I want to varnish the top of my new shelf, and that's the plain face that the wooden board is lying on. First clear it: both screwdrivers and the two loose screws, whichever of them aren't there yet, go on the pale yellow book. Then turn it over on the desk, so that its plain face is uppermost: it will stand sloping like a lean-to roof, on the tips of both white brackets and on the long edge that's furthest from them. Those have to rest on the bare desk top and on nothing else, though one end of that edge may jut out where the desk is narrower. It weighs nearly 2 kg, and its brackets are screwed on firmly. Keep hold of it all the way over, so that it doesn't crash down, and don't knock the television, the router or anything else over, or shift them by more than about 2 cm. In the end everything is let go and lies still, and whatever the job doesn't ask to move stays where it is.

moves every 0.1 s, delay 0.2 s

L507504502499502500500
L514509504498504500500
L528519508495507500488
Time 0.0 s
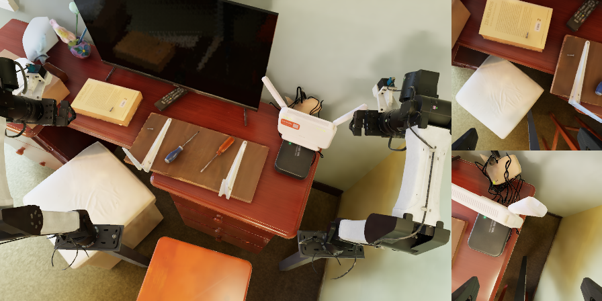C562 R606667359501590544600501497095 L387664362503587548600499496094

L537525512494509500488
L549534516493512501480
L555540518493513502486
L560544519494513502484
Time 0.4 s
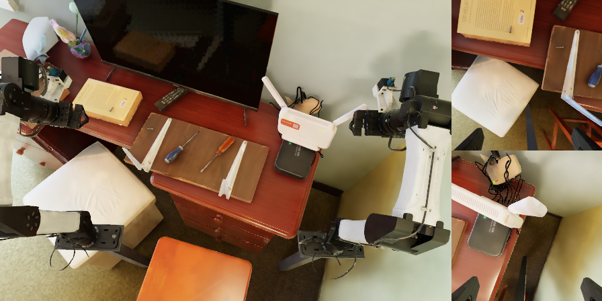C562 R606667359501590544600501497095 L397670363508590542599498485080

L562545519495512503491
L561546518497512503495
L562547516498512502500
L560550513499511502500
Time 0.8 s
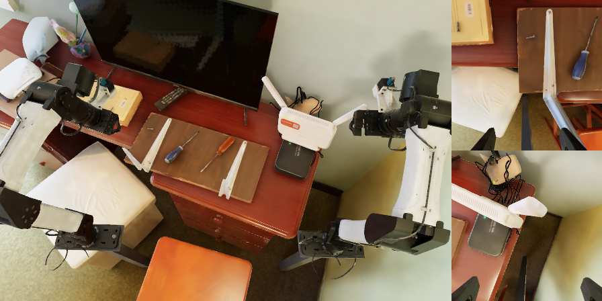C562 R606667359501590544600501497095 L418686366513595529594497466061

L560552512500511502500
L559555508501512501500
L557556505501512501500
L549551503502511500500
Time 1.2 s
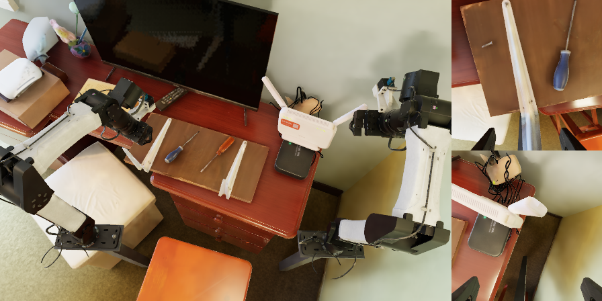C562 R606667359501590544600501497095 L438704367514597521587498451061

L544545502504510500500
L532533503504507499500
L524525503504506499500
L514513505504503499500
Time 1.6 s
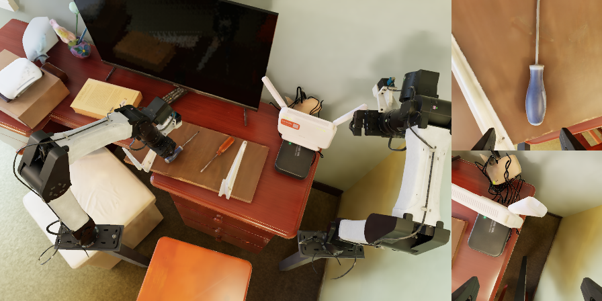C562 R606667359501590544600501497095 L453721365515597517579498439061

L507507504503501500500
L503503502
L501503501
L500504500
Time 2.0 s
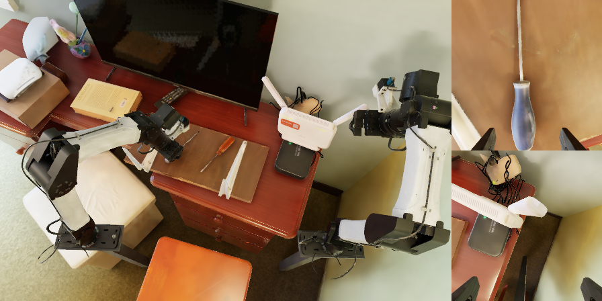C562 R606667359501590544600501497095 L458725366517597519577499436061

L500504500
L499503499
L499503499
hold
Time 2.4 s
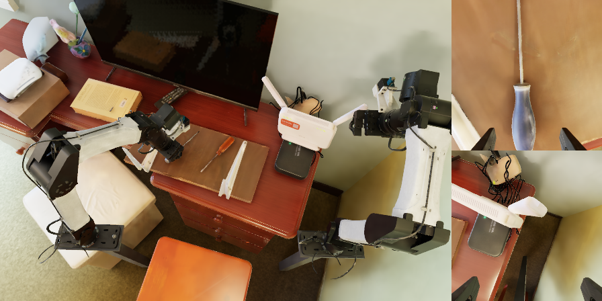C562 R606667359501590544600501497095 L458726366517597520577500436061

hold
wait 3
L500507503
L499514506500499500500
L499520506
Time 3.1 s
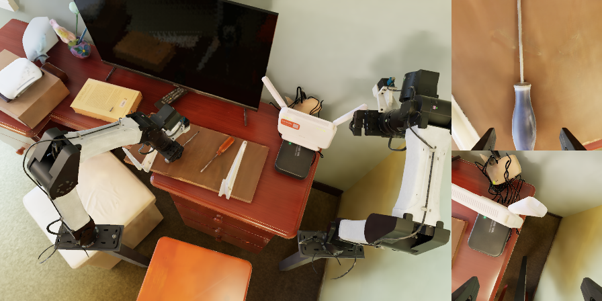C562 R606667359501590544600501497095 L458726366516597520577500436061

L499522505
L500517505
L502512506
L502505506502499498500
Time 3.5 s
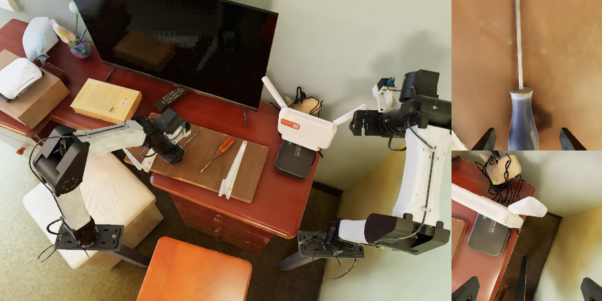C562 R606667359501590544600501497095 L457733366515597518577500436061

L501503505
L499503503500499499460
L499503502500499499460
L498503500499499500460
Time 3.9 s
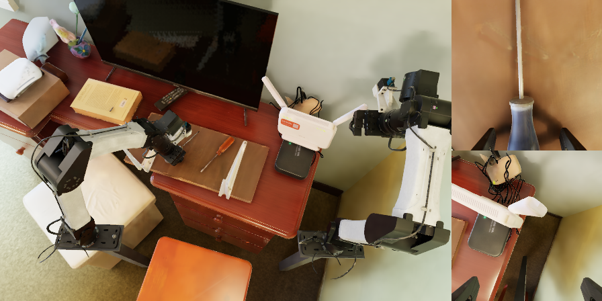C562 R606667359501590544600501497095 L458735367516597520577501436051

L497503500499499500474
L498503500499499500475
L498503500499500500475
L497497500
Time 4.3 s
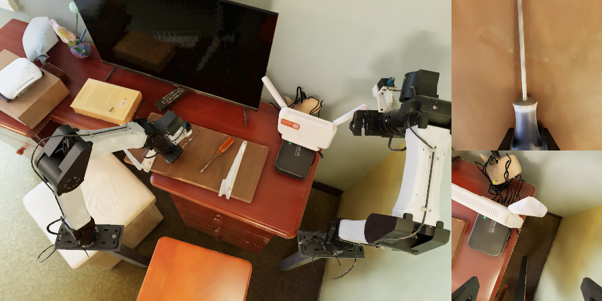C562 R606667359501590544600501497095 L458735367516596521577501437026

L497490500
L493480504
L490470507
L489465509
L493462510
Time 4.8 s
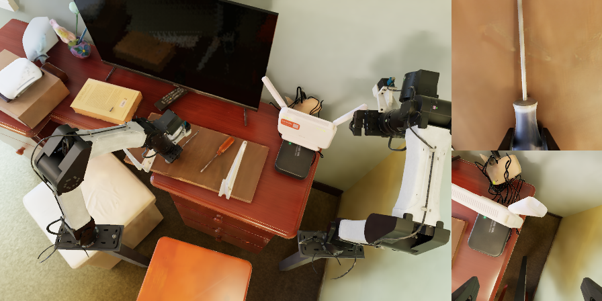C562 R606667359501590544600501497095 L458735367516597520578500437026

L498467507503502498490
L502471505503503498490
L505474504504503497490
L506474505504502496490
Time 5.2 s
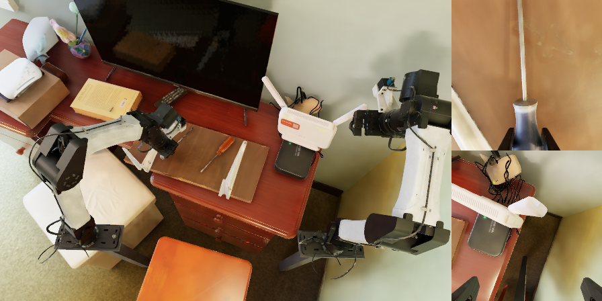C562 R606667359501590544600501497095 L453731369512598517579501439026

L507474505505502496490
L507474505505502496490
L506477505504502496490
L505485504503502497490
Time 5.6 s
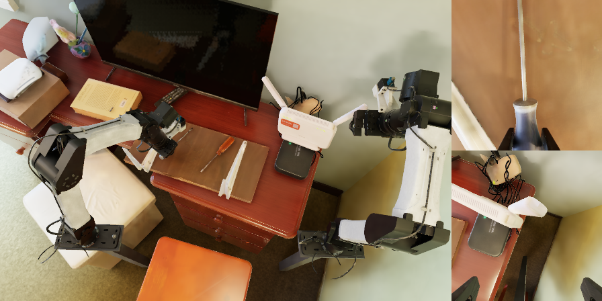C562 R606667359501590544600501497095 L453730369512598517579501438026

L502495501
L500502498
L499503499
L500503499
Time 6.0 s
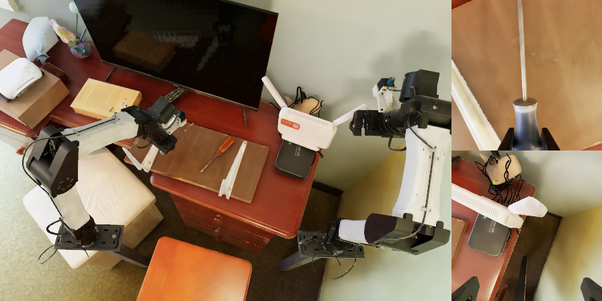C562 R606667359501590544600501497095 L455724371516597520578500437026

L500502499
L500502499
L499502499
L499502499
L499502499
L500502499
L500502499
L494499505499496500490
L488496510499493500490
L477490522499486499490
L469483531499479498490
L460475544499468496490
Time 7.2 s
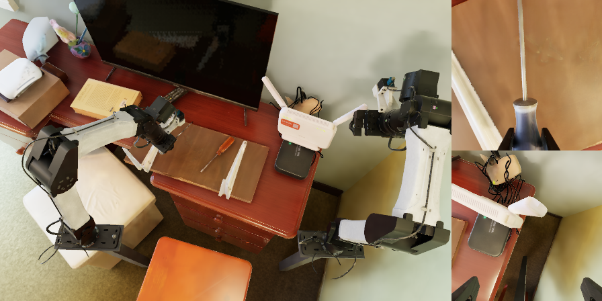C562 R606667359501590544600501497095 L452724372515597520580500439026

L454473549498460495490
L449479551496453495490
L447487548495450495490
L448495545494448495490
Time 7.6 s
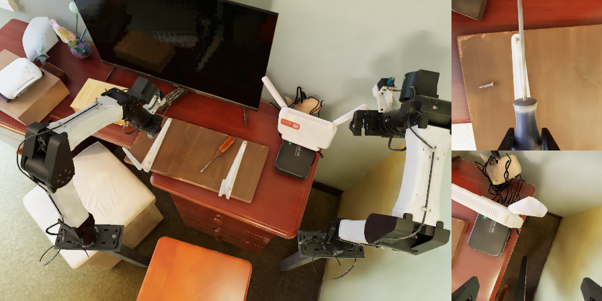C562 R606667359501590544600501497095 L440715387513596526595496468026

L447498544495446494490
L446500546497445495490
L444501547499444495490
L442502549500444496490
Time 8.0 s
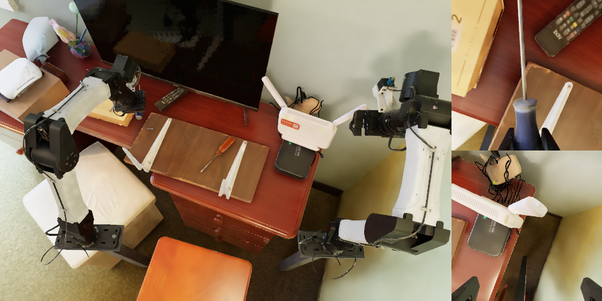C562 R606667359501590544600501497095 L424711404507596529597487519026

L439502550500444496490
L439510549501448497490
L439520544500451498490
L457531522497465500490
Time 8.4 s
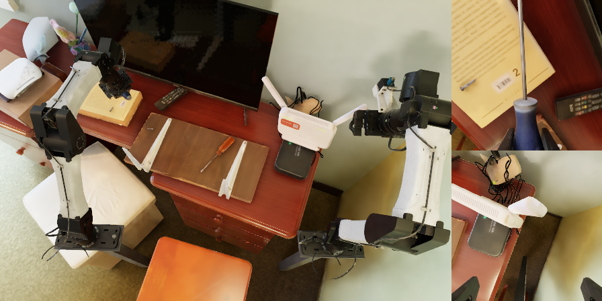C562 R606667359501590544600501497095 L408709424497594533573479566026

L475536505495477501490
L489537491494486502490
L495532497497491502490
L496525502501494502490
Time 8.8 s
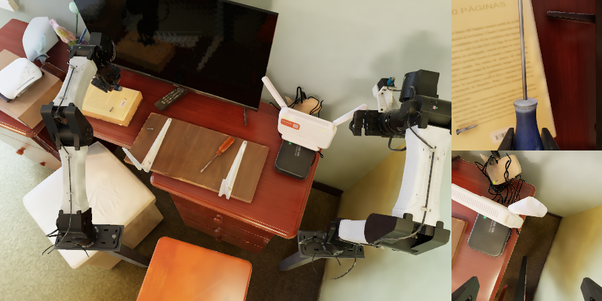C562 R606667359501590544600501497095 L395716433488595530546479586026

L497514507505496503490
L498510507505497503490
L498506506505497502490
L498506506503498502490
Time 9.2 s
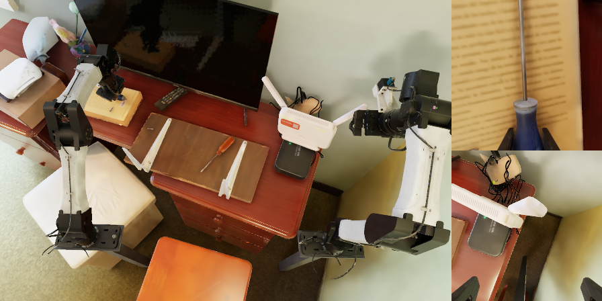C562 R606667359501590544600501497095 L394727431487596525542482589026

L498506506503498503490
L498506506502498503516
L498506506502498503516
L498506506502498503514
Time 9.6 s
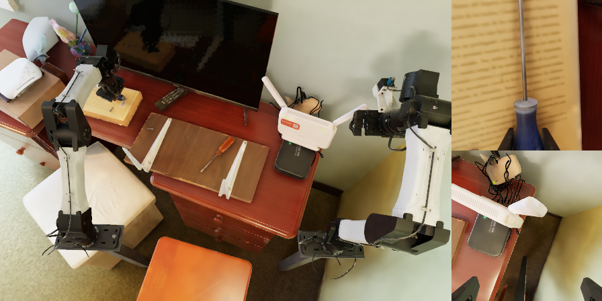C562 R606667359501590544600501497095 L394727431487596526541481589027

L496508500499498503500
L496508499499498502500
L497508499
L498507498
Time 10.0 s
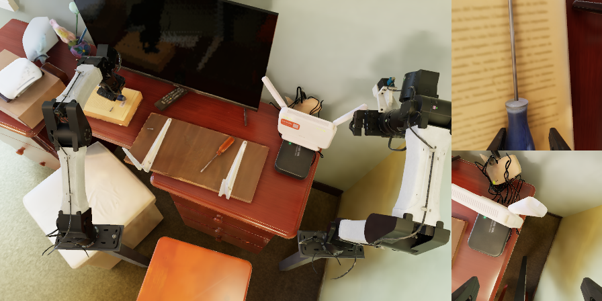C562 R606667359501590544600501497095 L394726433486595529540478589041

L498507498
L499507498
L500507498
L501507499
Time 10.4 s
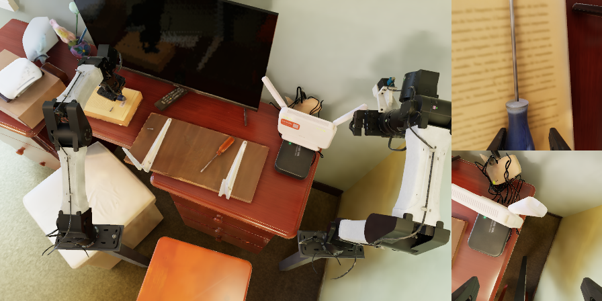C562 R606667359501590544600501497095 L394726433484594530540479589041

L501507498
L501507498
L501507498
L501507498
L501507498
L501507499
L501507498
L501507499
L501499496498501499508
L501492494498501499508
L500482489498501499505
L499473485
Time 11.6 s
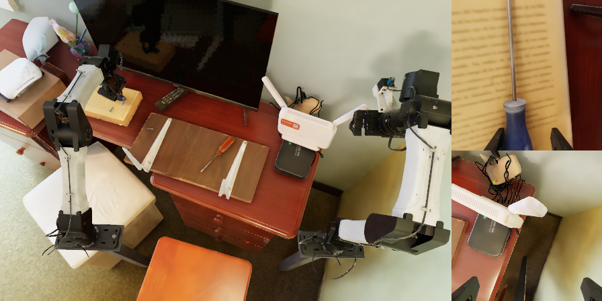C562 R606667359501590544600501497095 L394726434484594531540478589046

L499462482497502499500
L499452480498503499500
L510439476500509500500
L522429474502514500500
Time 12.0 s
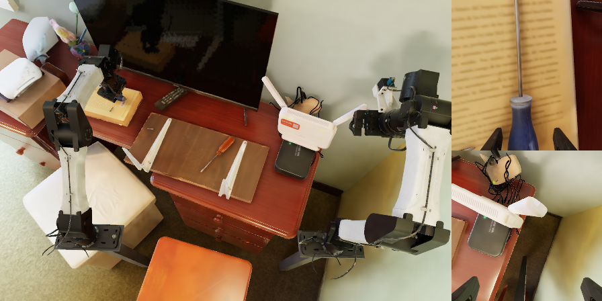C562 R606667359501590544600501497095 L394726431484595526541482590049

L546438469503522501500
L568456463502528502500
L583477460500534503500
L584485467501537503500
